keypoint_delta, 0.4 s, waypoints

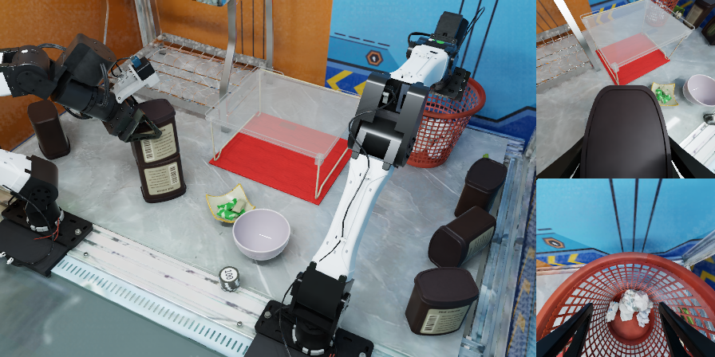R 391 635 993, 34 69 64, 87 3 -49, 84. L -241 612 818, 63 69 37, 51 0 -86, 71. Camera 807, 0 68 73, 100 0 0

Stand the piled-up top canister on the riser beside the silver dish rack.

R484447448496496504506495502 L520441511483493550518494475
